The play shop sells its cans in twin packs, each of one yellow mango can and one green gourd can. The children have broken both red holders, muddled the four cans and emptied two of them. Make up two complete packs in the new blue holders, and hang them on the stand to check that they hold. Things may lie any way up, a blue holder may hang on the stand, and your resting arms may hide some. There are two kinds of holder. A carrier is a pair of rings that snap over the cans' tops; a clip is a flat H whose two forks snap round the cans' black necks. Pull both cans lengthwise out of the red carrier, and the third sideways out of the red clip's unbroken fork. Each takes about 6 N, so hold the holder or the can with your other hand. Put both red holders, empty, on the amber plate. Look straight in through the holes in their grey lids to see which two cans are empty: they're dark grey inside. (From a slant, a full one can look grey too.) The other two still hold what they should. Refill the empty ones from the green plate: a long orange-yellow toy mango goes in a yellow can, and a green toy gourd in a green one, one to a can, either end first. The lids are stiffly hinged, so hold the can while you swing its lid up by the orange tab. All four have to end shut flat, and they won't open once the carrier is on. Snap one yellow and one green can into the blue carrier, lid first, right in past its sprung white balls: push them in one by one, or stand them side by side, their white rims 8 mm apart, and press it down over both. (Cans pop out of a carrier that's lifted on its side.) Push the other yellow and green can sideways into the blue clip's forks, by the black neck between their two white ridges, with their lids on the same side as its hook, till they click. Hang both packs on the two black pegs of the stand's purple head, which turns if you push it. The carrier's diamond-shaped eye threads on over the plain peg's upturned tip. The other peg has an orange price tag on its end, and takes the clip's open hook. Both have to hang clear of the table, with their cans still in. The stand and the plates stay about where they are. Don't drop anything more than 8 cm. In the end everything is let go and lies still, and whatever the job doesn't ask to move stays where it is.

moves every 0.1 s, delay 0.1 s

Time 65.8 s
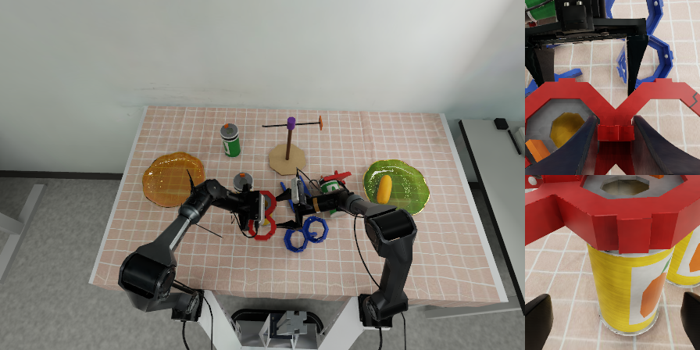C560 R504735346410544498498500600091 L495716338563577504497507400022

L505508489493501498490
L505508489493501498490
L505508489493501498490
L504507491494501499490
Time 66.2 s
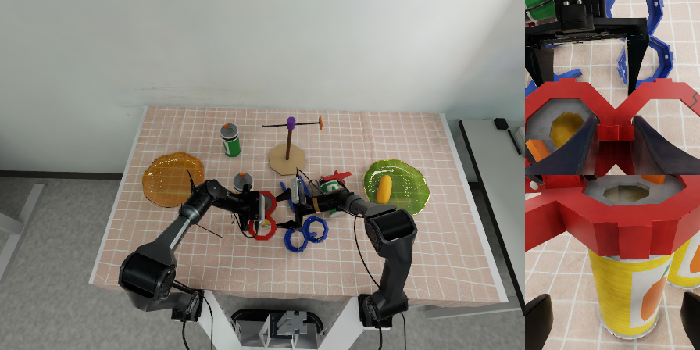C560 R504735346410544498498500600091 L495717337564577503497506400022

L503504493496502499490
L501502494497501500490
L500501496
L500501497
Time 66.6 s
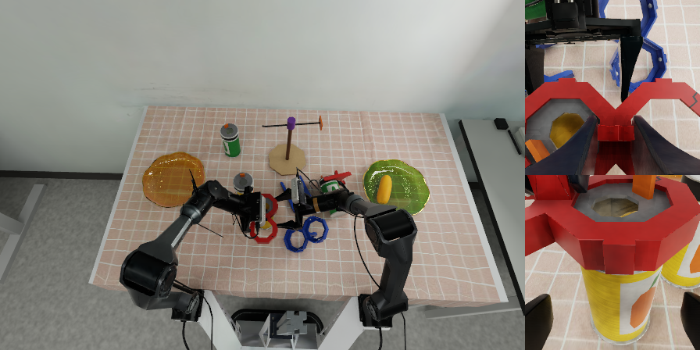C560 R504735346410544498498500600091 L496718336565576500497503400022

L500501498
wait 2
R490503501
R481506501501500501500
R476509501
